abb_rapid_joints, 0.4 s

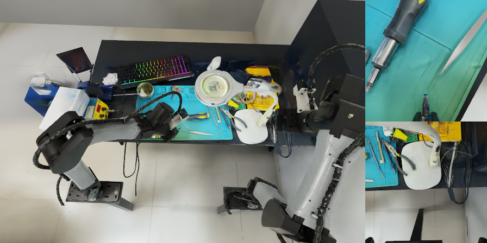R joints -22 63 91 -92 -9 -19, 190 -358 298, 46 -1 -89, -2 -100 0, 93. L joints -47 97 50 -7 5 8, 266 2 38, 33 -49 -81, -83 -55 -1, 10. Camera -118 -35 849, 47 1 -88, 4 -100 1
T_ROB_R: MoveAbsJ [-22.2,63.1,90.9,-91.9,-9.3,-19.0], vmax, fine, tool0;
T_ROB_R: g_MoveTo 93.2;
T_ROB_L: MoveAbsJ [-47.3,97.2,50.4,-7.1,5.0,7.8], vmax, fine, tool0;
T_ROB_L: g_MoveTo 10.3;

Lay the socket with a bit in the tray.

T_ROB_L: MoveAbsJ [-43.2,100.4,60.9,-11.4,8.3,18.0], vmax, fine, tool0;
T_ROB_L: g_MoveTo 6.0;
